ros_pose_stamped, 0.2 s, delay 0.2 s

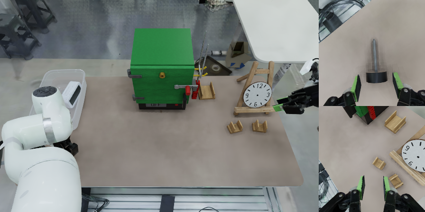R 412 -419 262, 29 51 -81, 75 -65 -14, 39. L 316 408 40, -22 14 -97, 51 86 1, 64. Camera 1 -1 867, 56 1 -83, 1 -100 -1
right_pose: {position: {x: 0.4116, y: -0.4192, z: 0.2619}, orientation: {x: -0.874, y: -0.375, z: -0.247, w: 0.187}}
right_gripper: {position: 0.0393}
left_pose: {position: {x: 0.3158, y: 0.4081, z: 0.0395}, orientation: {x: -0.259, y: -0.957, z: -0.039, w: 0.124}}
left_gripper: {position: 0.0639}

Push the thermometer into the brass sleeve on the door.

right_pose: {position: {x: 0.4116, y: -0.4192, z: 0.2621}, orientation: {x: -0.874, y: -0.375, z: -0.247, w: 0.187}}
right_gripper: {position: 0.0395}
left_pose: {position: {x: 0.3144, y: 0.4099, z: 0.0260}, orientation: {x: -0.263, y: -0.956, z: -0.035, w: 0.122}}
left_gripper: {position: 0.0240}
